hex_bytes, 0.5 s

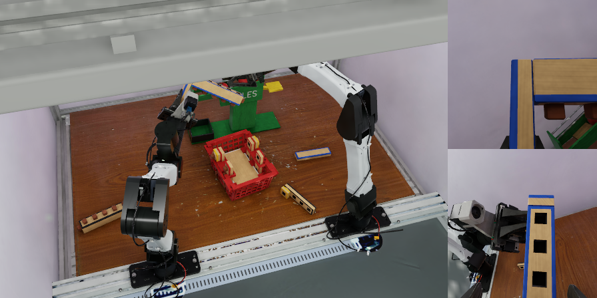R 26 795 997, -91 22 -35, -24 40 88, 71. L -108 827 965, 18 -32 93, 89 46 -1, 15. Camera 1164, 1 74 67, 100 -1 0

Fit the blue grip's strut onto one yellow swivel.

8008088037FF8027F334D800800800800800800FFF
